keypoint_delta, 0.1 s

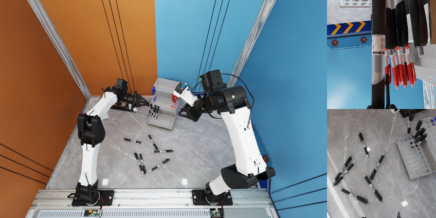R 81 481 390, -57 74 36, 56 3 83, 27. L -107 664 611, 93 36 2, 2 -10 99, 15. Camera 878, 0 76 65, 100 0 0

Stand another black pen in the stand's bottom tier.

R500500500498500496503500504 L505517506500503485500500515
